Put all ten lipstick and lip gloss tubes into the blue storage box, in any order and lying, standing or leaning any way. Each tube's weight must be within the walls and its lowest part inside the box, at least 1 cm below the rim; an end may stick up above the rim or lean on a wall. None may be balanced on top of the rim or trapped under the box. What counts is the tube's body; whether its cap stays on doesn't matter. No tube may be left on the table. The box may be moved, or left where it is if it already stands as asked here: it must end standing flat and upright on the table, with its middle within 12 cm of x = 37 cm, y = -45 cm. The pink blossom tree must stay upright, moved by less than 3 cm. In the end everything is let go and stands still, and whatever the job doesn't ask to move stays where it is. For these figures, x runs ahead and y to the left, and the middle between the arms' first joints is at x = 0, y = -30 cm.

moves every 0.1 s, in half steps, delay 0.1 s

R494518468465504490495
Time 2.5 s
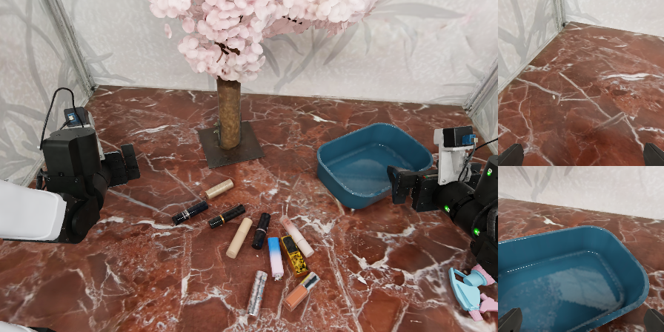C548 R585607352490534594599496512095 L428612360472541587595501530096

R489538435432510479495
R451526407407506461484
R422526389390500448487
R389546380376488447479
R372558371368482449486
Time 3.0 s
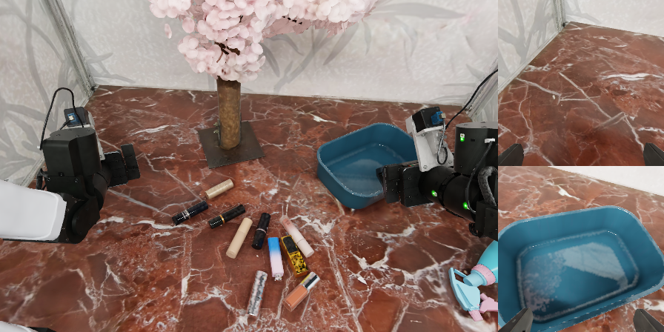C548 R572604345493562578597488519075 L428612360472541587595501530096

R360556368362480456479
R360544364363480462486
R367546381380486473480
R370548399393488484487
R417566438429494489491
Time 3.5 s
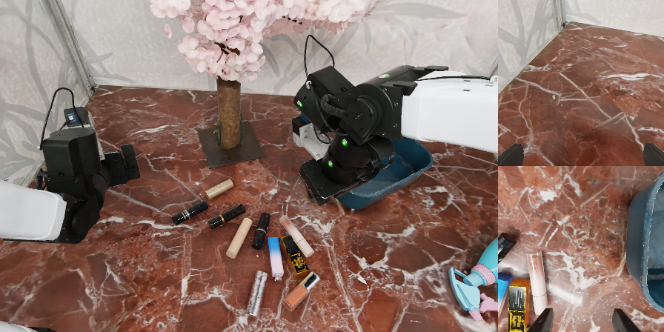C548 R535611335499598519588492546043 L428612360472541587595501530096

R454578473461496491500
R498556476479500491500
R505526484487500493500
R505510488492502497500
R507508487492502497500
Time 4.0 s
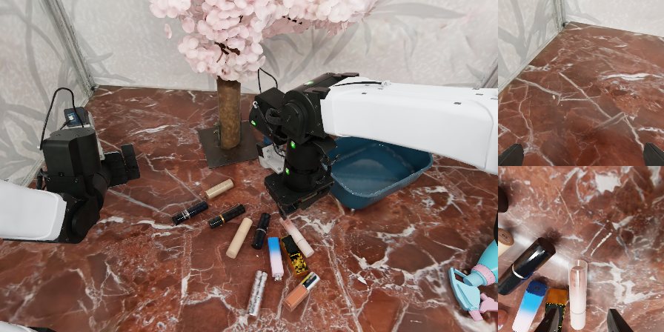C548 R525621332501600501587499550037 L428612360472541587595501530096

R507508487492502497500
R505508488492502497500
R505508488492500497500
R505506490494500496500
R503502492
R502498496
hold
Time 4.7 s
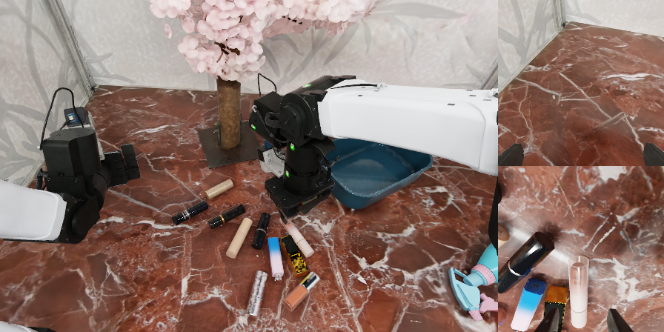C548 R526622331503600497587499549037 L428612360472541587595501530096

hold
hold
hold
R483520511507500508500
R467544520513500513500
R477558512513500511500
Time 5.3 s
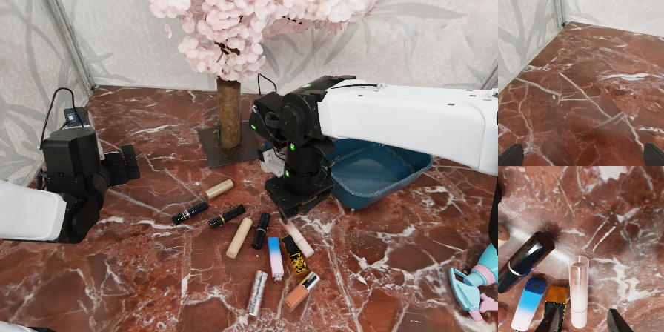C548 R525622331501600498587500549037 L428612360472541587595501530096

R490566499506498506500
R496550494
R494536496
R498524494502498502463
R501518490498498498463
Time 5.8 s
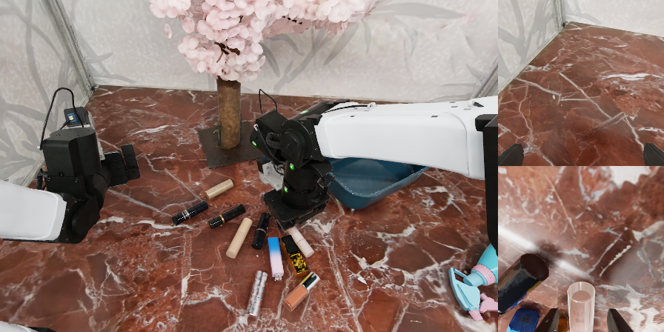C548 R525631331499600500587500549028 L428612360472541587595501530096

R505464490500498500482
R511418487502498500482
R543378489508498501482
R568344495516498505490
R600346521527498510490
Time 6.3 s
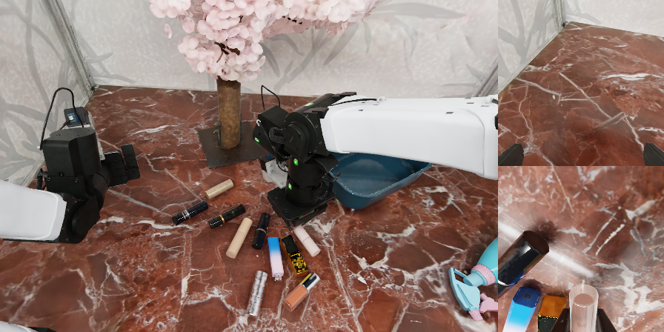C548 R527624329500600500587500549019 L428612360472541587595501530096

R629372543531498512490
R636434584530498506490
R625478617528494502490
R581516655532490502490
R549532681538486505490
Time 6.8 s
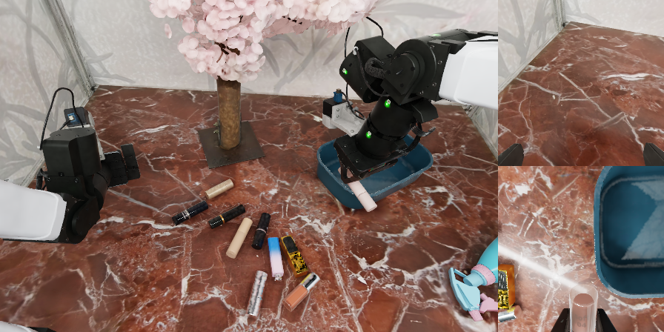C548 R552604342493598516590499543019 L428612360472541587595501530096

R514566667540486505490
R496588639538486505490
R493588567520488503490
R499584512502490498490
R500550494498492498490
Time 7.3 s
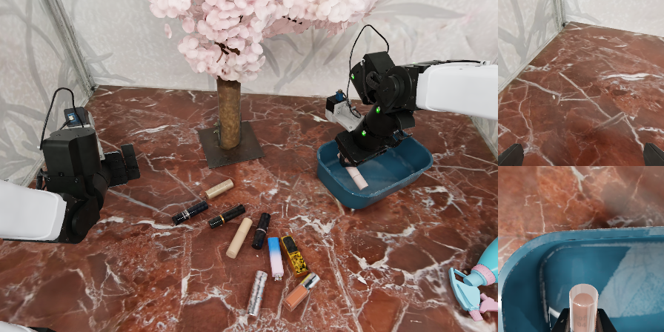C548 R557621364492596527589495545019 L428612360472541587595501530096

R498522500502494500490
R497506508506496502490
R497504508506496502490
R496504506506496502490
R496504504504496502490
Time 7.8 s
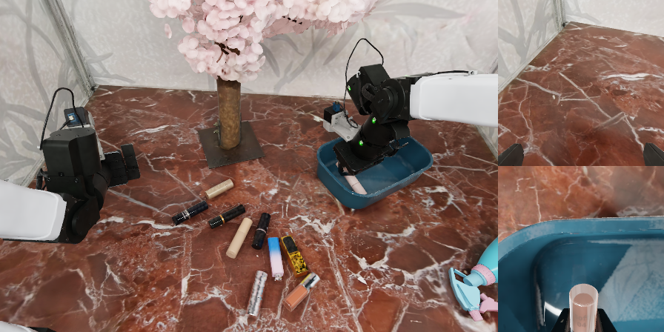C548 R558625363492596525588495547019 L428612360472541587595501530096

R496502504
R496496506
R498496504
hold
hold
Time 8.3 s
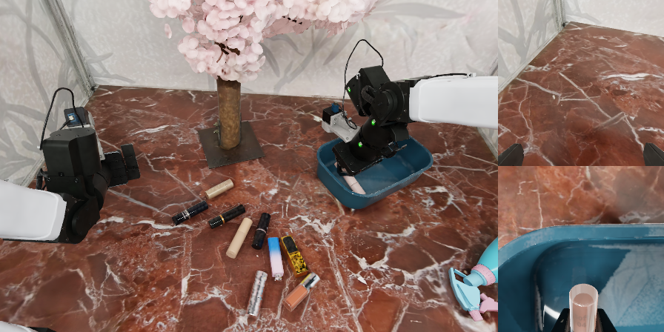C548 R557625363491596527588495548019 L428612360472541587595501530096

hold
hold
R503456488500496496514
R504414476498492494514
R496378446495470486514
R487346431499452480500
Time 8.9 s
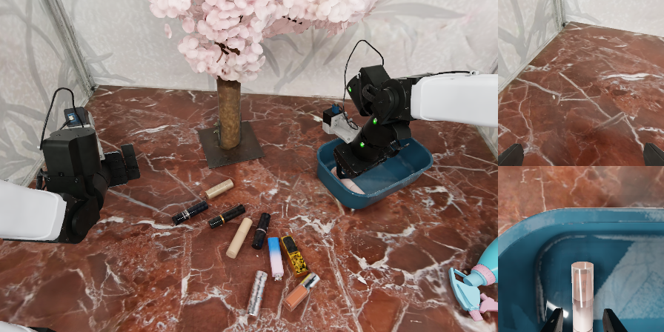C548 R558623361492597524586495550031 L428612360472541587595501530096

R466372394496424472500
R452414365489404465500
R445464350483392461500
R447496347481388461500
R449514347481386465500
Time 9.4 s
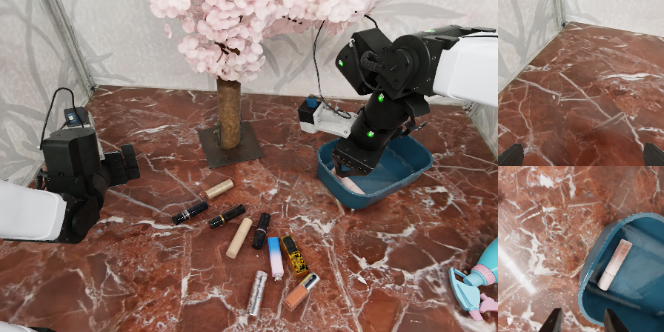C548 R546603342493598520549486586032 L428612360472541587595501530096

R447514351484384469500
R447516351482382475505
R449518351480382477505
R444540364483386483500
R435560376483390489500
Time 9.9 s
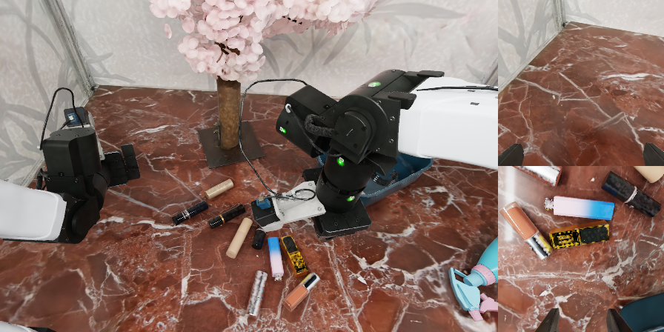C548 R531609313500600506474494596037 L428612360472541587595501530096

R464568414483420489500
R492570448485448487500
R508552475489474489500
R513530489493486492500
R506510496496494496500
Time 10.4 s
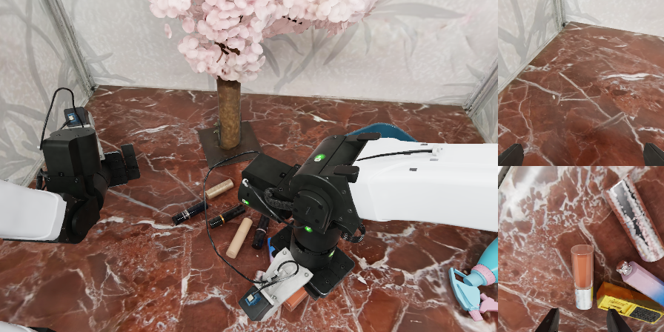C548 R525620299505600498436505577037 L428612360472541587595501530096

R506504496498496496500
R507504491496498494500
R509504491496498494500
R510504493496500494500
R510504493496500494500
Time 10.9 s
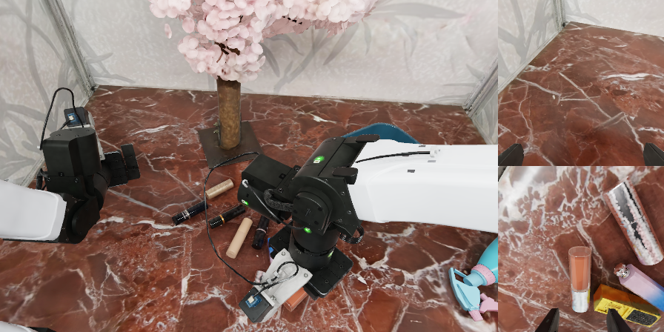C548 R525620299505600499434504575037 L428612360472541587595501530096

R510502493496500494500
R506500496
R502498498
hold
R498498500
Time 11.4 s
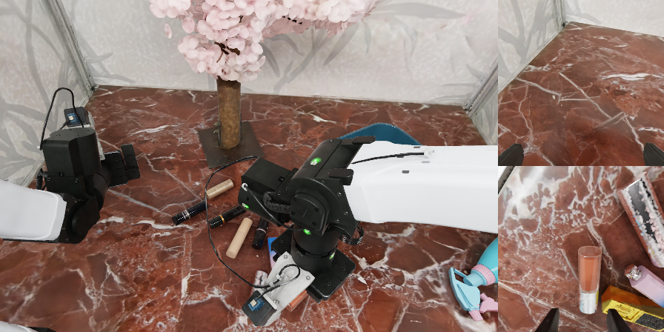C548 R526621298508600497434508575037 L428612360472541587595501530096

R496498502
R496498502
R496498502
R496498502
R496498502
R496498502
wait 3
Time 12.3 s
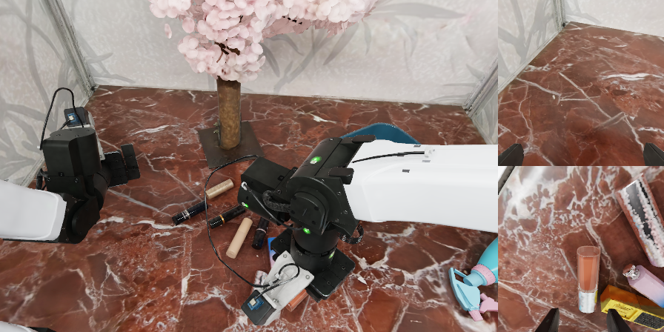C548 R526621298507600497434507575037 L428612360472541587595501530096

hold
R475526512507498516500
R451552522514498529500
R469568512512498525500
R492566503509498513500
R500548500507498508500
R502534498504498506500
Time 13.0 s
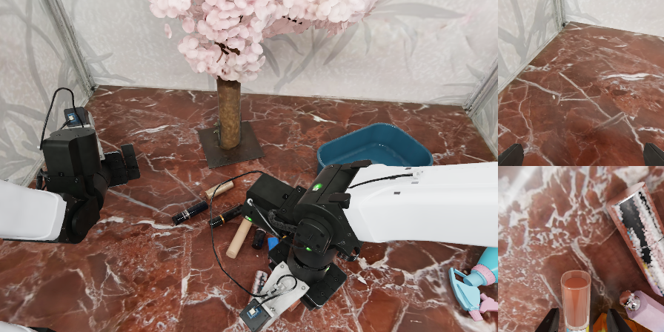C548 R524630298499600500434499575037 L428612360472541587595501530096

R506522496502498502463
R513516491500498496463
R520474503500510498481
R529438512500520498480
R550414551502550500480
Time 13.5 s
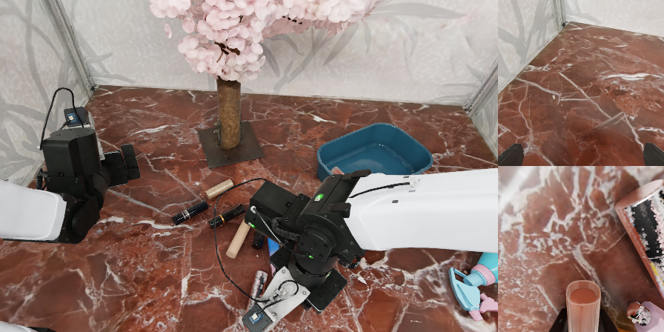C548 R525632298499600501434499575021 L428612360472541587595501530096

R563396590506578506490
R577416621506602504490
R587444624502612500490
R589460624500616500490
R591470624498618502490
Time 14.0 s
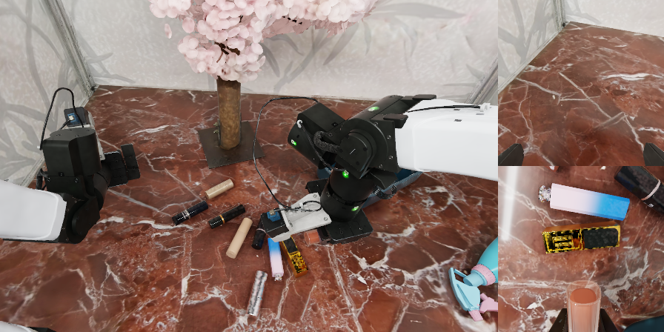C548 R537616320496600505482494598021 L428612360472541587595501530096

R589474628498620504490
R588474634501622508490
R582492640505622512490
R581512645507622514490
R561556626509604515490
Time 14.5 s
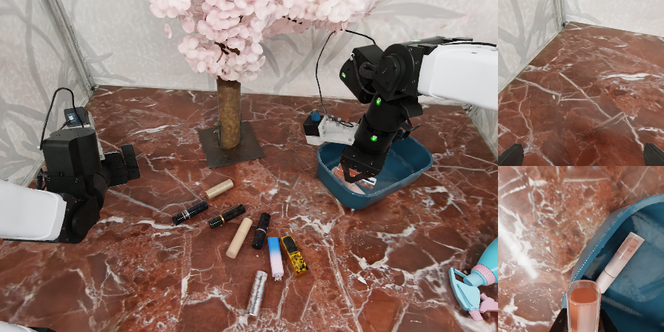C548 R555611350496599510555494583021 L428612360472541587595501530096

R542590613513588517490
R522594553505558510490
R511582509496538504490
R502548494496520502490
R500522498500512502490
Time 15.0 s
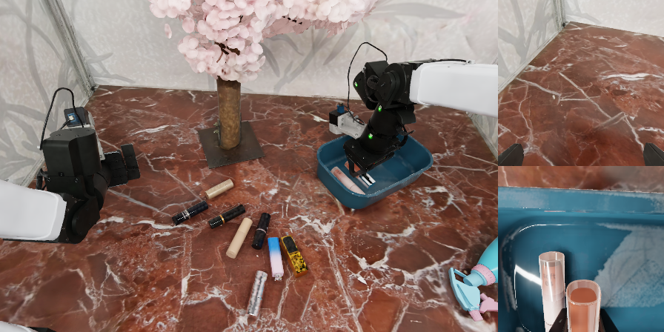C548 R565627362497599510586498552021 L428612360472541587595501530096

R499508508504508502490
R498508506504506500490
R500508504504506500490
R500508504
R500506502
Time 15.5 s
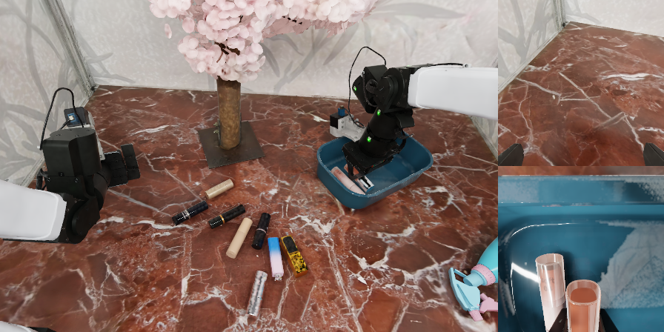C548 R564628362496599510587499549021 L428612360472541587595501530096

hold
hold
hold
hold
hold
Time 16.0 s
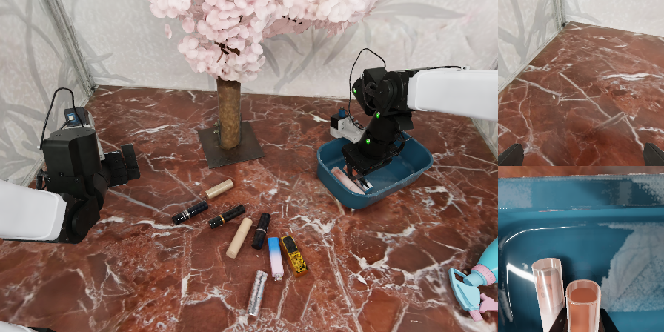C548 R564629362496599511588498547021 L428612360472541587595501530096

R501450488498498498514
R502406476498500498514
R483364461502502500513
R464336450510504501500
R434360419510508503500
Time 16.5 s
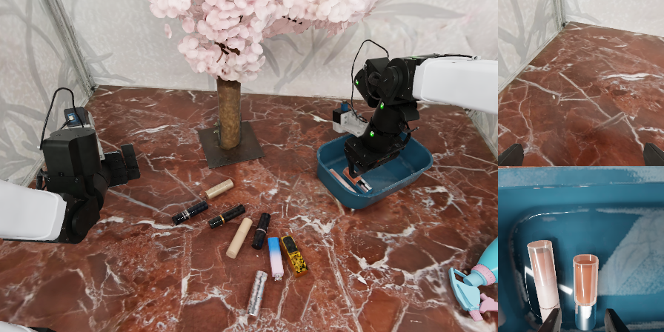C548 R563620359497599510588498547034 L428612360472541587595501530096

R418402392506512504500
R414460360488516499500
R419498343469520492500
R417516354469524490500
R416520362473526492500
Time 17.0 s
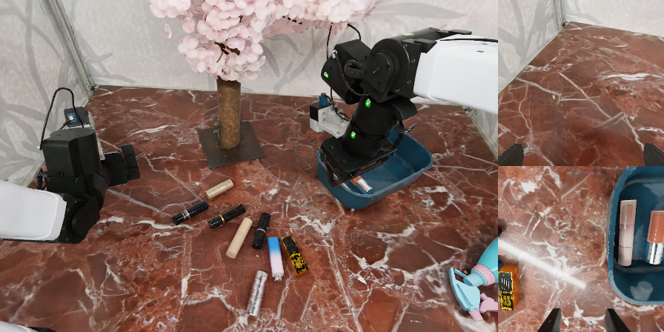C548 R544606337497600509589499545034 L428612360472541587595501530096

R409536380482526497500
R400550399490526501500
R441564430492522497500
R479578453489520493500
R502562478489516493500
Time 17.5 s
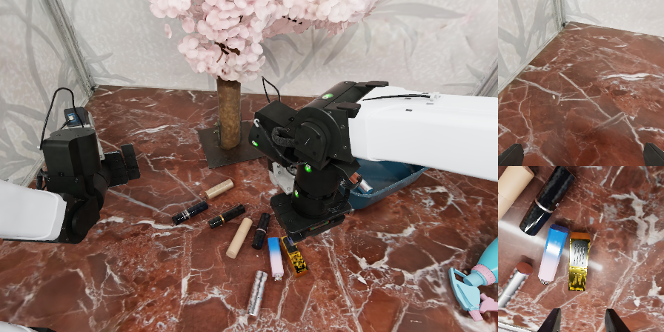C548 R526615314501600499592499539034 L428612360472541587595501530096

R510538495494512494500
R500510504498506500500
R500502506
hold
R504502502
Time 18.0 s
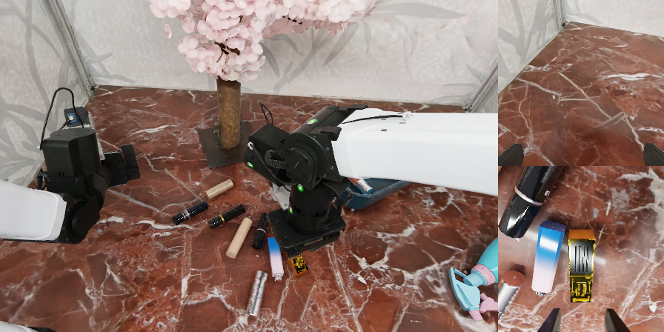C548 R526621312504600496594498534034 L428612360472541587595501530096

R504502502
hold
hold
hold
hold
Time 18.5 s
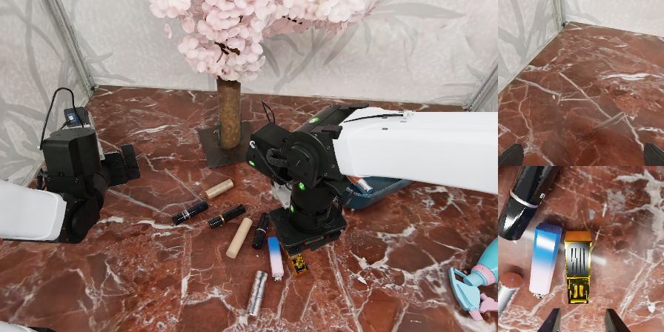C548 R527621313504600496594498533034 L428612360472541587595501530096

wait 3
R489516509504502506500
R477536518511502513500
R485546513509502511500
R496550502506502506500
R496542504507502508500
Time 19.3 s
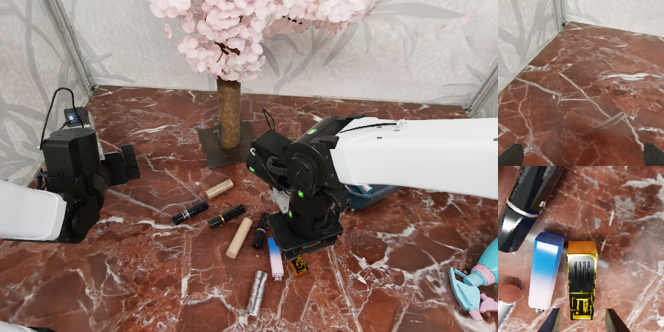C548 R526626313501600497594500533034 L428612360472541587595501530096

R493536509509500509500
R498530502504500506500
R504524496502500502500
R502516496
R502512496
